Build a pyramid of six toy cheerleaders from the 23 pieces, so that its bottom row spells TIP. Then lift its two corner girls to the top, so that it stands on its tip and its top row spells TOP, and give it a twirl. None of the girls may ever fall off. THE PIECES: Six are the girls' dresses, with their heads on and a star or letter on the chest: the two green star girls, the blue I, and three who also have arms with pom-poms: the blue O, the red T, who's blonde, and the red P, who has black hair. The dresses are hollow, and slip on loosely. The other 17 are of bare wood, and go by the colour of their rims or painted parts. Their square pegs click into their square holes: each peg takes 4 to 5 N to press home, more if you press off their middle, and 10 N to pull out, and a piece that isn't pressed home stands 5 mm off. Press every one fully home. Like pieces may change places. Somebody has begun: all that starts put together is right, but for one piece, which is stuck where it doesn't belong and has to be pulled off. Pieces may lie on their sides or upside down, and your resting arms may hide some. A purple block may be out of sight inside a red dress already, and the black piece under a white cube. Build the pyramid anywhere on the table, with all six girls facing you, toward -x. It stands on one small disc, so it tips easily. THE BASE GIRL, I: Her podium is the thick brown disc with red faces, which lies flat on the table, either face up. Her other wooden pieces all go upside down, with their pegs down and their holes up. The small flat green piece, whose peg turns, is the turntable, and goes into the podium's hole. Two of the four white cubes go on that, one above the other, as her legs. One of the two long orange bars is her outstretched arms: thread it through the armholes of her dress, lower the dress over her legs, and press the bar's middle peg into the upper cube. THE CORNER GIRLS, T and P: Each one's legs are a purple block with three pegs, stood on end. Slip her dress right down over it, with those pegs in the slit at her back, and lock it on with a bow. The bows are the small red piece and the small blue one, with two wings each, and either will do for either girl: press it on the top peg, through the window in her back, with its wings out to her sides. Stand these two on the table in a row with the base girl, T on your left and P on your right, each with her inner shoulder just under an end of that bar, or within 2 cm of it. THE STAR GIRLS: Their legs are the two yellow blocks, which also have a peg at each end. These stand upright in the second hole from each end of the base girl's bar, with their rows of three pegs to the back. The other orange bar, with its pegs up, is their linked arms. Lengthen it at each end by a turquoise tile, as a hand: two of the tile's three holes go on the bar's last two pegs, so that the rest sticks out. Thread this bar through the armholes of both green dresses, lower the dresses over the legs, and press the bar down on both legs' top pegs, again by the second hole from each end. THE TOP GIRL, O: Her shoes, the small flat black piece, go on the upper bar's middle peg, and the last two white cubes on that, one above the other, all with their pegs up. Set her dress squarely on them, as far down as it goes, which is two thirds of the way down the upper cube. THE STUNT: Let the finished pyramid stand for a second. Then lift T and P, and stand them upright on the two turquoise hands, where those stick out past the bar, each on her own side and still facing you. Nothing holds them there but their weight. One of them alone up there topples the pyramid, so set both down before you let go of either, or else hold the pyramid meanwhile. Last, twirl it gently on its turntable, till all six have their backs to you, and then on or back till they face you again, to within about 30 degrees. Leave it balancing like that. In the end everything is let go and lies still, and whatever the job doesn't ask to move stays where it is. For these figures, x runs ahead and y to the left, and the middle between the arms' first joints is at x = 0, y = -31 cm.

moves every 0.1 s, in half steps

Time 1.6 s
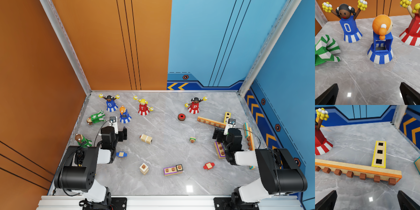C550 R599703380519545587598499479094 L439704383493545589600508504094

R497482479483498501460 L501484479484500499460
R495464459467498500460 L501466458467500500460
R491416461468496501460 L502416459468498498460
R490388467475496503460 L504386467475498498460
R482402450465494503461 L506398449467498496461
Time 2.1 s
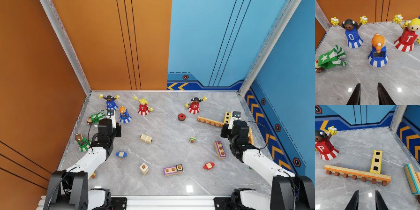C550 R598685377518550585598499480018 L440686380494551586600507503018

R475420432453490503480 L506418428456496495480
R467422417447488504500 L510422409447496494500
R465418406445486505500 L511416400445496493500
R465416399442486506500 L511414393442496494500
R465414395442486506500 L508416387441496496500
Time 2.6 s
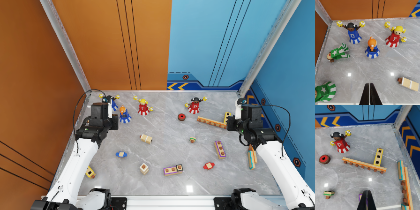C550 R593662369511566575599497488003 L443664371496566575600504502003

R466416393440488505500 L510418383441496496500
R466422393437488505500 L510424383438496496500
R467414417452488505500 L510416409451498495500
R471402441466490505500 L513402435465498495500
R479434455476492504500 L510434452476500497500
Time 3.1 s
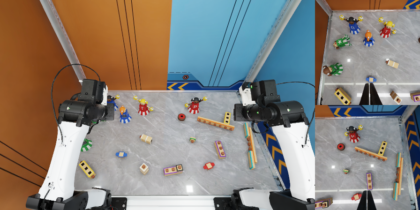C550 R586634359502580560600499497003 L447636359499580560600501502003

R488468464480494502500 L505470458481500497500
R495506463481498500500 L500508460479500499500
R496510473486498500500 L499512471486500500500
R496506483493498500500 L501506484491500499500
R496500491 L500500488
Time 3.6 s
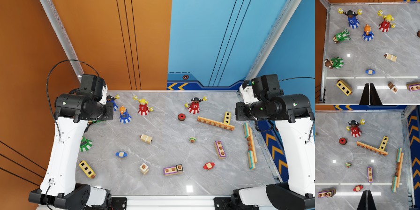C550 R585633355502584554600499498003 L447635355499585553600501501003

R497498493 L501498491
R496498495 L502496494
R496498495 L502494494
R496498495 L500494496
R496496495 L500494496
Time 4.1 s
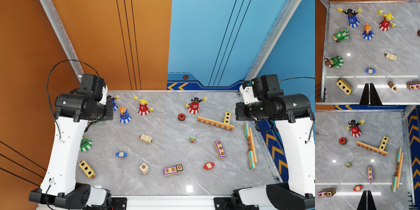C550 R585633355502584554600499498003 L447635354499585553600501501003

R496498495 L500494496
R496496495 L500494496
R496496495 L500494496
R496496495 L500494496
R496496495 L502496494
R496496495 L500496496
R496496495 L500498496
R496496495
R496496495
R496496495
R496496495
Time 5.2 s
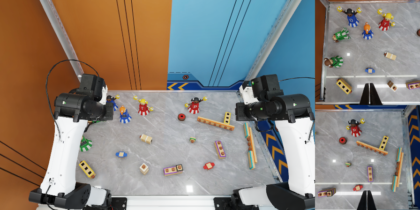C550 R585633355501585553600499499003 L447635354499585552600500501003

R498496496
R498496499
hold
hold
hold
hold
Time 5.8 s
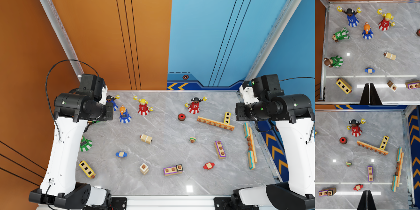C550 R584632354501584554600499499003 L447635354499585552600500501003

R509508527508500503540
R519518555515498502540
R528526579521496504538
R525512573524494503517
R530512562525494502509
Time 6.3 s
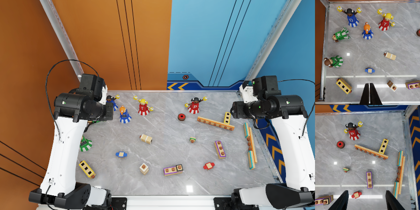C550 R588639363499583556600502498058 L447635354499585552600500501003

R538522552523496501500
R553538548520500498500
R537522538517498499500
R538520534518496497500
R544524531519498496500
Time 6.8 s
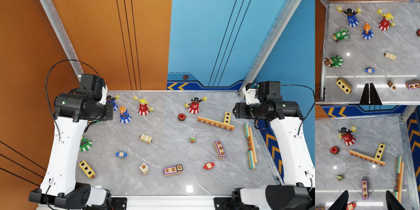C550 R596646368500580559600503496058 L447635354499585552600500501003

R558542528517500496500
R543526522515500495500
R541522521518498495500
R545526519520498494500
R558544513518500495500
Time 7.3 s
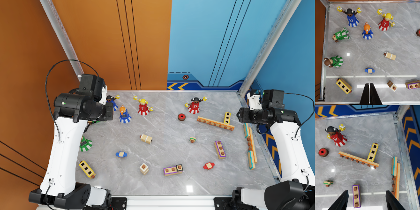C550 R607658370502579562600503492059 L447635354499585552600500501003

R546526513516500494500
R543524511519498493500
R545526507521496492500
R555544499519498493500
R544526502516498494500
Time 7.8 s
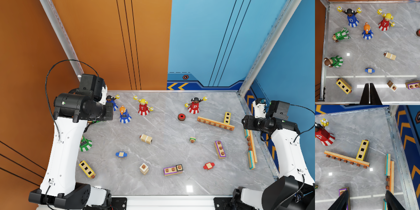C550 R617669369505577564599503488059 L447635354499585552600500501003

R539524501518498490500
R542528498521498490500
R550546485518500490500
R541528491515498491500
R534524491516498489500
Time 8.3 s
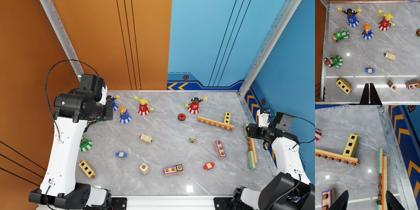C550 R625679365509574566599502485059 L447635354499585552600500501003

R535526487520498487500
R539546473517500487500
R535530479514500490500
R529524481515498488500
R528526478516500486500
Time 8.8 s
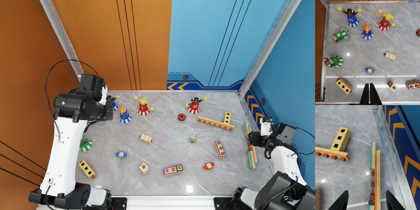C550 R631689359512571569598500482059 L447635354499585552600500501003

R529542466514502490500
R526544467511504490500
R524532477512502489500
R520522484513502487500
R513518494511500490500
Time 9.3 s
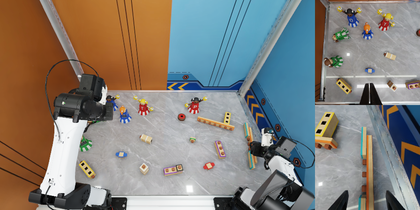C550 R634700352517570569597499477059 L447635354499585552600500501003

R507516500507498493500
R502514504505496496500
R500520500
R497522498500498500500
R495522497
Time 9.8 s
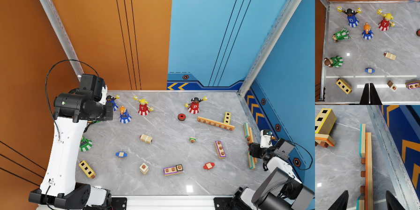C550 R635702352517570569597499477059 L447635354499585552600500501003

R497522498500498500500
R498524496499500502500
R499520497
R499512497
R499508497
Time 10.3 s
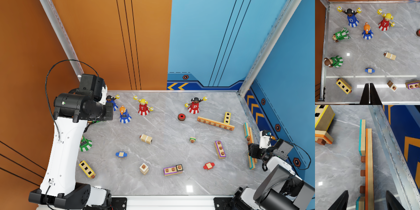C550 R635705352516571568597500477059 L447635354499585552600500501003

R498506496
R498506496
R498506496
R498508496
R498508496
R499506497
hold
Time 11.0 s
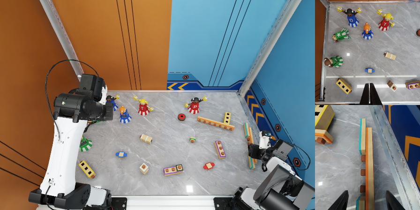C550 R635705352516571568597500477059 L447635354499585552600500501003

hold
R507504512506500494500
R515506524508500491500
R514514530508500491500
R513516532508502491500
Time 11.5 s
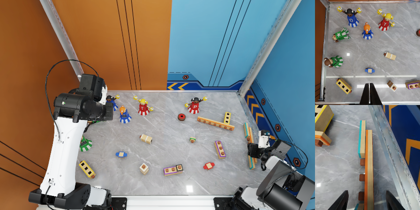C550 R635707355517569570598499478059 L447635354499585552600500501003

R513518532507504493500
R516520531506504494500
R515512524505504496500
R515510521503504495500
R513506520503504495500
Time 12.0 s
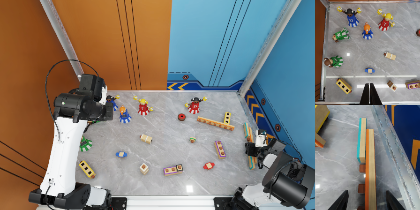C550 R636713359517569571598498478059 L447635354499585552600500501003

R510508521
R511506519
R514498516503502495500
R513500513502502497500
R510502511
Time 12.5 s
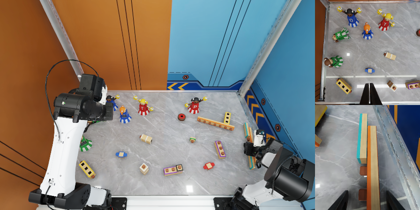C550 R636716360516570570598499478059 L447635354499585552600500501003

R507504512498500499500
R509500513
R508498510
R506498506
R505498503
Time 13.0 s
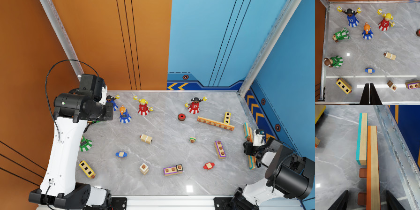C550 R636716361516570570598499479059 L447635354499585552600500501003

R507498504
R507498504
R507498504
R507498504
R507498504
R505498503
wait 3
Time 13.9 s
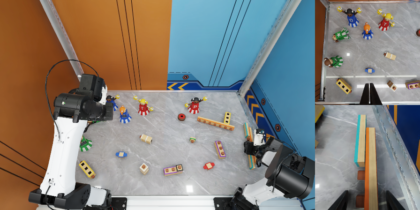C550 R637716362517570570598498478059 L447635354499585552600500501003

hold
R500500500500500500460
R500500500500500500460
R500500500500500500460
R494508494498500503473
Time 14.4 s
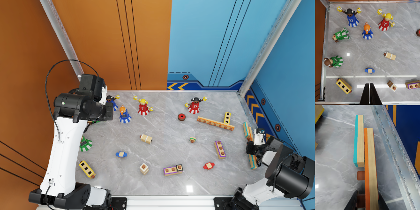C550 R637715362517569570598498478028 L447635354499585552600500501003

R496504495499500502473
R495504497499500502473
R495504497
R498504496
R498504496
R496504495
R495504497
R496504495
R498504496
R496504495
R497504498
R495504497
R496504495
R498504496
R497504498
R497504498
R498504496
R496504495
R497504498
R497504498
R498504496
R495504497
R495504497
R498504496 L518496521510514499540
R498504496 L535490541518528497540
R498504496 L549490557525540497540
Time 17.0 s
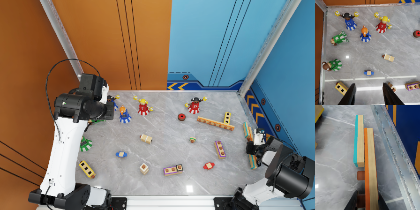C550 R637716362518570570598497478028 L449634356503583556600499496046

R497504498 L555492566530550498537
R497504498 L560494566533554500528
R498504496 L561490565535556501511
R498504496 L561486560539556501500
R497504498 L561484558541556502500
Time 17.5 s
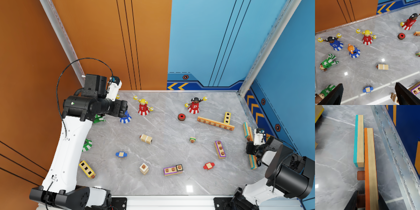C550 R637716362518570570598497478028 L460635367523574564594501466079

R493510493498500503490 L559484552543554504500
R490514489494500506490 L559480549544554505500
R486500484492500509490 L557478544546554506500
R484488480489502510490 L558478539548552507500
R482470484491500511490 L555478533550552508500
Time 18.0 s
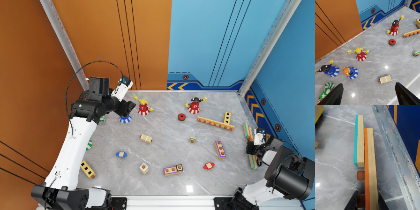C550 R636715361516572568598499478028 L469636374541561568580513441079

R483456489493500507490 L554476527550550508500
R479442510497494505490 L552474523552550507500
R472432529498490503490 L550474518552550507500
R461426539499486502490 L546476510550546508500
R453424541499484502490 L541476507550540508500
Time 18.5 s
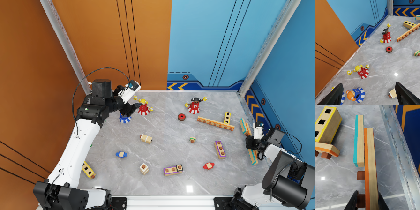C550 R631705365509575566599501485028 L478635378557546568561532427079

R455432533499486502490 L533478504543534506500
R456432531502486501490 L529480499541532507500
R456430531502486501490 L527480498539530506500
R451424535503486499490 L527484496539530506500
R466434528504490498490 L519486496531522503500
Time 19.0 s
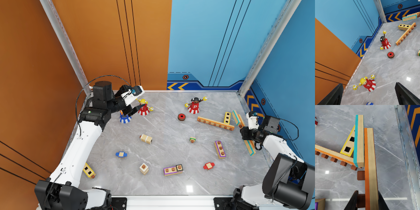C550 R621695373500576565600502498028 L483634379567536565546548426079

R465434525506490499490 L519486493530522505500
R460434522504490500490 L517488492533522504500
R449422532506486499490 L518490490535524505500
R458430528508488498490 L515494491527518506500
R459434524506488499490 L515490491528518504500
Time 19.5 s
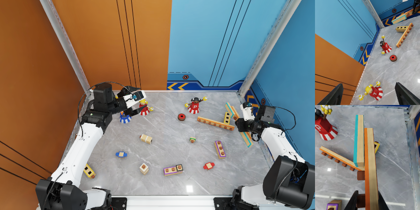C550 R612684379494575566600501507028 L486633378573528562537560429079

R455438519503488499490 L515492488530520505500
R442430524504484500490 L517496485532522506500
R455442521504488500490 L515496488527518506500
R455452519502490501490 L513496487528518504500
R450454515499488502490 L514494483530520505500
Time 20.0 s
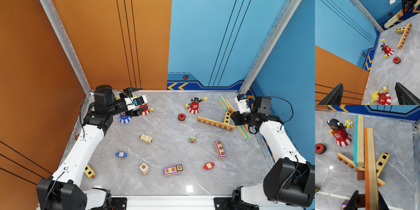C550 R601674383488574566598500518028 L488633376578522558528570435079

R435444520502484501490 L515498481533522504500
R452450517504488500490 L511496483528518504500
R452450512504488500490 L511496483530518505500
R447454509502488501490 L510496480532518506500
R433446512502484501490 L511500479535518505500
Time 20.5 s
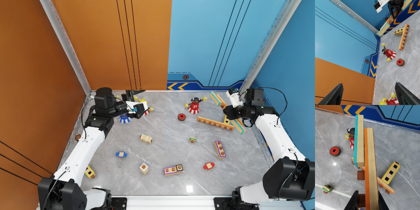C550 R591667386482574564596500527028 L491633374583516553521579443079

R447454509503488502490 L507500481526514504500
R447456504503488502490 L507500481528516504500
R442458501502488501490 L510498478530516505500
R427450503503484499490 L509504475533518504500
R443456504504488500490 L507504478526514504500
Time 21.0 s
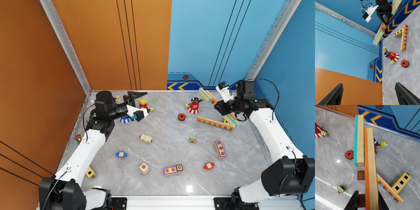C550 R575658387473574562591500541028 L493633371588511547513588455079

R446458499504488500490 L507502478528516504500
R444462495503488502490 L506502475530516505500
R429456495503484502490 L507506471535518505500
R441460496503486502490 L503506476527514506500
R443462492503488502490 L503506476528514504500
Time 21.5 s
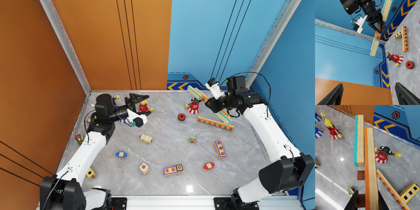C550 R562652386466573559586499551028 L494634368591506540508595469079

R440466486503486502490 L503506473530514505500
R426464482505484503490 L505512470533516504500
R440466486505486503490 L502510475526512504500
R443468485505488503490 L502508475527512503500
R441468481505486503490 L501508472528514504500
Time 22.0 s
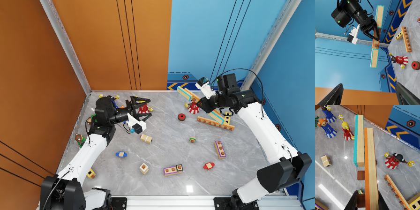C550 R549648382459573555580499560028 L496635364594502534504599484079

R431468475505484503490 L502512468533514504500
R442470480505486503490 L500512474526512504500
R445472474505488503490 L499514476524510503500
R444474472505486503490 L499516476521510504500
R433472464505484503490 L498524473521510504500
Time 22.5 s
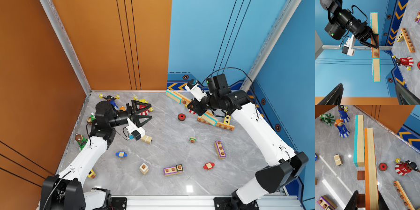C550 R536646375453573550572499570028 L496636359596499527501600498079

R444472472507486504490 L497520479517508504500
R448474469507486504490 L496516488508504503500
R450478463507486504490 L496514495500500500500
R443476456507484504490 L496516500494498501500
R451474462506486506490 L494516501493498500500
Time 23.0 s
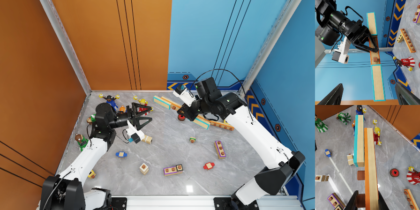C550 R523645366446573543561499579028 L497637357597499525500600503079

R463474465506490506490 L494514501493498500500
R472474470506492506490 L494514501493498500500
R474472469506492506490 L494514501493498500500
R476472471506492506490 L494514501493498500500
R483472475507494507490 L494514501493498500500
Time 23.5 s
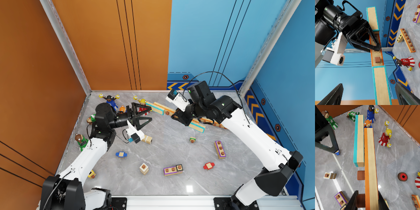C550 R517645360444573538555499583028 L496638358597499525500600502079

R489470481507496507490 L496514500493498500500
R490470482507498507490 L498510499
R492470483507498507490 L498506499
R492470483507498507490
R492470483506498509490
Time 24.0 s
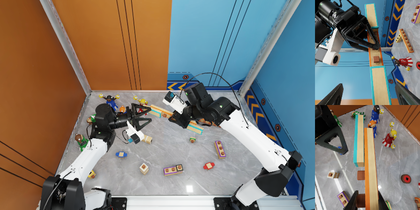C550 R514645357442573536552499585028 L496639358597500525500600501079

R497468486506498509490
R501468491507500507490
R502470494507500507490
R503470495507500507490
R503470495507500507490
R503468495507500507490
R503470495507500507490
R503468495507500507490
R503468495508500510490
R503468495509500508490
R503468495509500508490
R503468495506500509490
R503470495506500509490
R503470495507500507490
R503470495507500507490
R503470495507500507490
R503470495507500507490
R503470495507500507490
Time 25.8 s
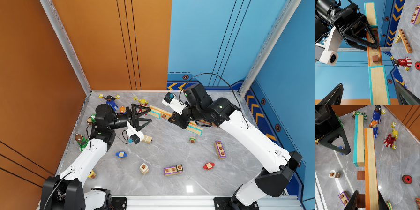C550 R513645356442573536552499586028 L496639357597500525500600499079

R502470497507500507490
R501476498506500506490
R499486502504500505490
R495492504
R495494504
R495494504
R495494504
R495494504
R495494504
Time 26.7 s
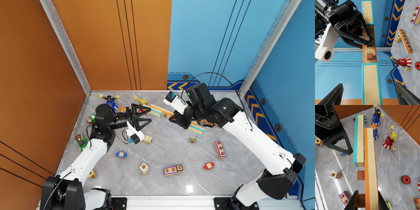C550 R514642355441571537552498586028 L496639357597500525500600499079

R495494504
R496494502
R497496501
hold
hold
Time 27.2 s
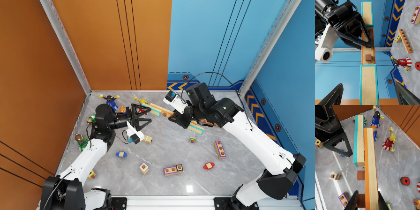C550 R513641356440570538552498586028 L496639357597500525500600499079

hold
L515496514501494498500
L527494524500490496500
L529494528500488496500
L532496525499492497500
L528496523501496498500
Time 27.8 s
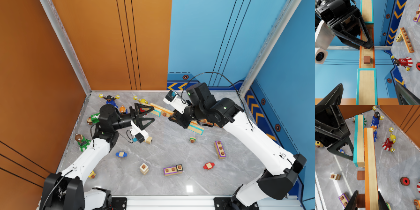C550 R513641355440570538552498585028 L499640359596499528501600498079

L523494517
L524488515
L522482514506498499500
L524480515506500499500
L521482516506498499500
